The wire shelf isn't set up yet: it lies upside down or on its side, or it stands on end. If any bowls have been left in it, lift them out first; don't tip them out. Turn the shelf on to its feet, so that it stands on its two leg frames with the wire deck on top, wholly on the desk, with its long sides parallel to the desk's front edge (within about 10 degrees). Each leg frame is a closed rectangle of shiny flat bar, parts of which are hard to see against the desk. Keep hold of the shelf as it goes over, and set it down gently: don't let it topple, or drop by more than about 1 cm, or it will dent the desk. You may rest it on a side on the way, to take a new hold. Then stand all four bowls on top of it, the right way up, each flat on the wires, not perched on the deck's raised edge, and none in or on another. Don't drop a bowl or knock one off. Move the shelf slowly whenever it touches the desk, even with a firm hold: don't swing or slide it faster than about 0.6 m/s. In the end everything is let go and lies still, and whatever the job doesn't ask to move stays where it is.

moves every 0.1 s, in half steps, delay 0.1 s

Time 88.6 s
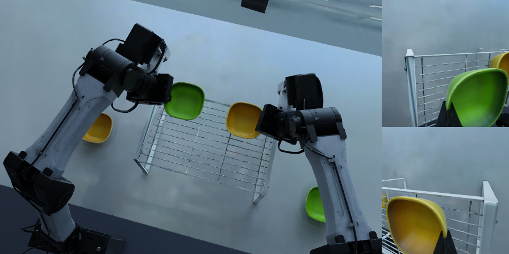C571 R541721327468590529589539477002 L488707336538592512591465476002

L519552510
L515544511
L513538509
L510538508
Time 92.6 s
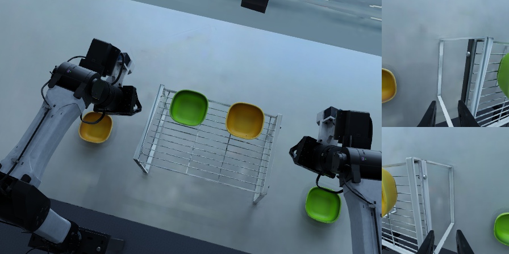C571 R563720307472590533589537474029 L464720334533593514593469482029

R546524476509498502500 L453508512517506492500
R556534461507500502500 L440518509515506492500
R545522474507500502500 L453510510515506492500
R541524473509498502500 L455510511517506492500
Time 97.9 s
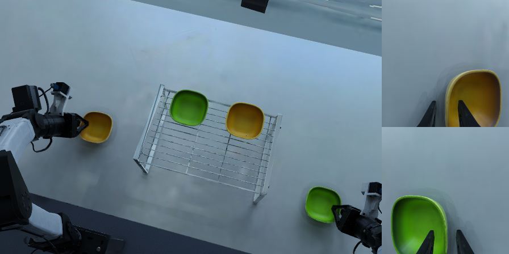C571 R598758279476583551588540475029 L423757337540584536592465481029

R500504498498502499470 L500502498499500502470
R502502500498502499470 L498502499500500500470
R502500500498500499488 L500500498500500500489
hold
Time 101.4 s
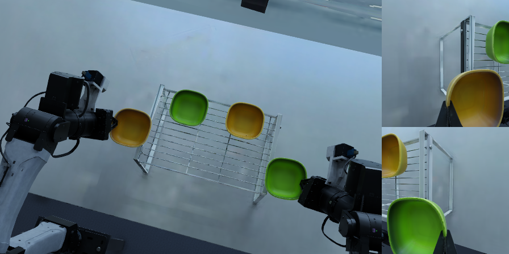C571 R559711289473584547590540481002 L458710320541586532591466476002

R437488538500512500498 L571488478502494500498
R436492541498512499498 L571484480502492500498
R436494541500510498498 L572484482504492499498
R436500541500510498498 L572492484504492499498
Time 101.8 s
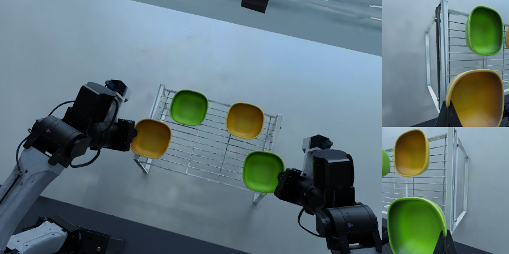C571 R546708293472584546590540482002 L470708313541586530590466474002

R438506540501512498498 L571504489502492500498
R442510539501510498498 L567512489500492500498
R463524534501510498498 L548524501502490500498
R484532529503512497498 L529530509504490499498
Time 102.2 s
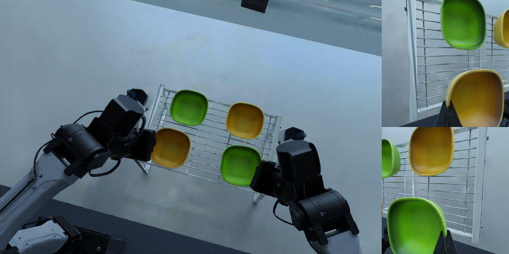C571 R535709297472585545590540481002 L481708308541587529590467473002

R497538521503510497498 L516538515504492499498
R499546513501506496498 L509544510
R499544511501504496498 L508538508
R499534511 L508532508
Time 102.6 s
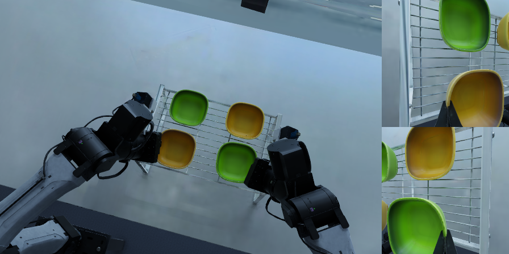C571 R534713299473584546589540479002 L483713309540586531591466476002

R498532509 L508528506
R500530508 L507528504
R500532506 L507528504
R501528506 L507526502
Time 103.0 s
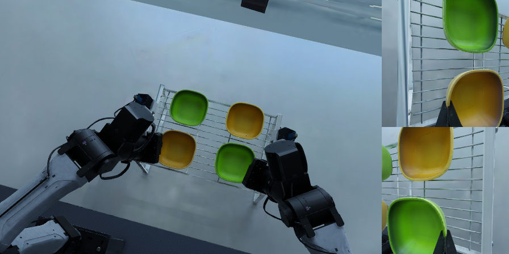C571 R533717299473584547589540479002 L483716309540586531591466477002

R501522504 L507520502
R501516504 L505514503
R501512504 L505512503
R502514501 L504512501
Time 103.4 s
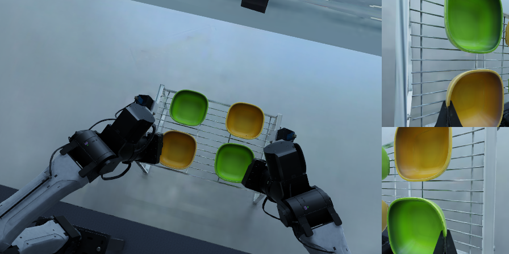C571 R533718300473584547589540479002 L483717310540586531591466477002

R502514501 L504512501
R502512501 L502512500
R502506501 L502510500
L502506501
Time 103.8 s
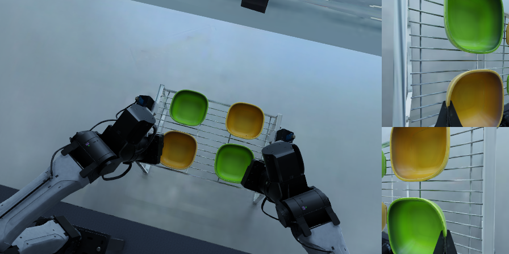C571 R533720300474584547589539478002 L484718310540586532591466476002

hold
hold
hold
hold
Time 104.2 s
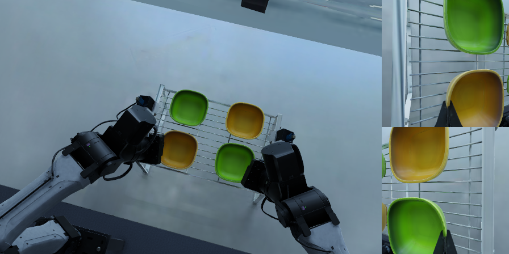C571 R533720300475584548589539478002 L484718310540586533591466476002

hold
R500500498498500500523 L500502498500500500523
R500502498498500500523 L500502498500500500523
R500500498498500500517 L500502498500500500516
R500500498
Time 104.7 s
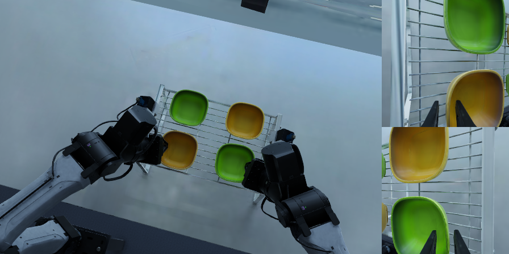C571 R533720300475584548589539478023 L484719310540586532591466476023

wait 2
R502482491 L491480496
R506464484 L484462492
R514440474 L471438484
R520420466 L462418479
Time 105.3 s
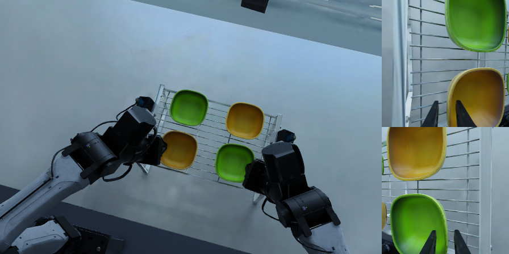C571 R534719299476585546590538477024 L483718309540586532591467476023

R540416445502500501536 L437412472500500500536
R558420428500500500536 L413420466499502502536
R559444432498498499519 L415444465495504503518
R546462443497496497500 L432464465493506506500
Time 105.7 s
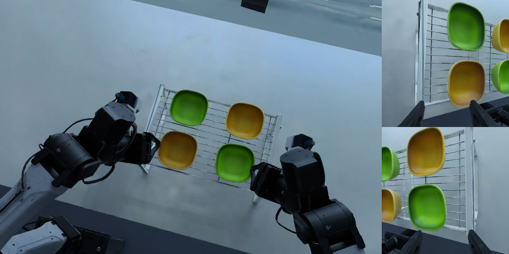C571 R540706293476583550588540476059 L475704308541584536591465478059

R528482456495492497500 L455480468493510506500
R521488468495492497500 L467486473493510504500
R517484475498494499500 L474486478496508501500
R514480480502494500500 L477480481498506500500
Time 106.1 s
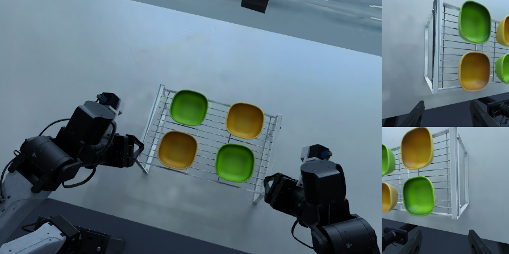C571 R545703286476585547589539475059 L467702305539586534592467479059

R512478483502494500500 L481478482500508498500
R512478483 L482478486500506498500
R513478485 L480480486500506498500
R511482485 L486480485500506498500
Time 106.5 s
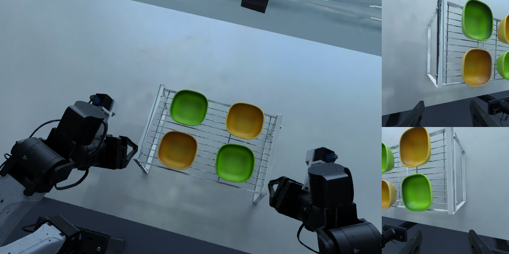C571 R547702284476585547589538476059 L464701304538586534592467478059

R508484490 L491482488500506498500
R502486493504496501500 L495484489500506498500
R501486496504496501500 L498486490
R501486498 L498486492
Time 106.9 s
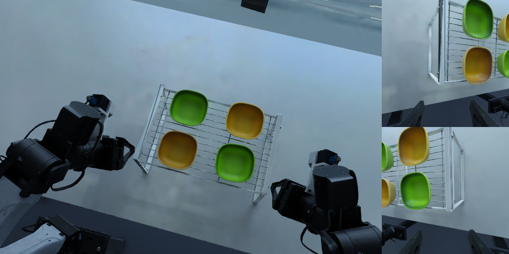C571 R548701283476585546589538476059 L463700303539586533592467478059

R501488498 L498484492
R501490498 L499488494
R500492498 L499494496
R500496500
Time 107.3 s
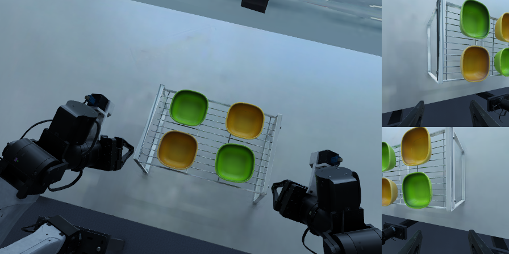C571 R548700283475585547589539477059 L463698302540586533591467476059

hold
hold
hold
hold
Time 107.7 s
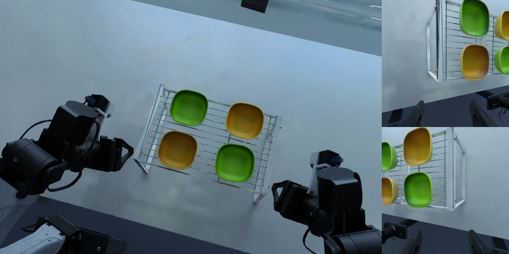C571 R548699283475584548590539478059 L463698302540586532591467476059

hold
hold
hold
hold
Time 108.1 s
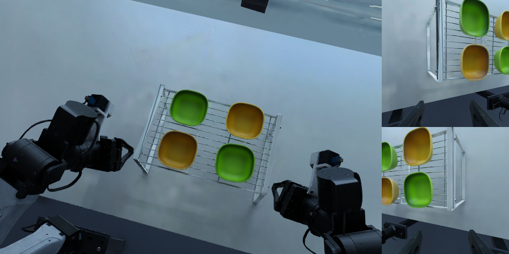C571 R548699283475584548590539478059 L462698302540586532591466476059

hold
hold
hold
hold
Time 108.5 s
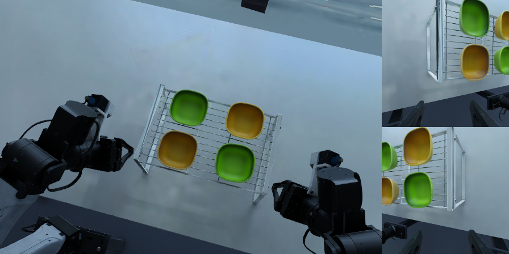C571 R548699283475584548590539478059 L462698302540586532591466476059

hold
hold
hold
hold
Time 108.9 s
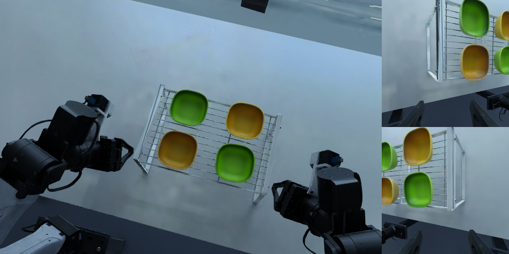C571 R548699283475584548590539478059 L462698302540586532591466476059

done
